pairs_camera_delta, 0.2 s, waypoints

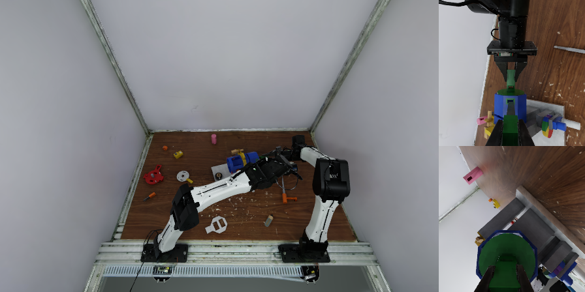R 253 64 972, -87 12 48, 19 98 11, 22. L 225 89 792, 34 -16 93, 20 98 10, 16. Camera 910, -2 -64 -77

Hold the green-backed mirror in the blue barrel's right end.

R: position x=-3 y=+1 z=-5 rotation rx=-0.4 ry=+0.4 rz=-0.4 grip=-13 | L: position x=+0 y=+0 z=+0 rotation rx=+0.2 ry=+0.0 rz=+0.3 grip=-16
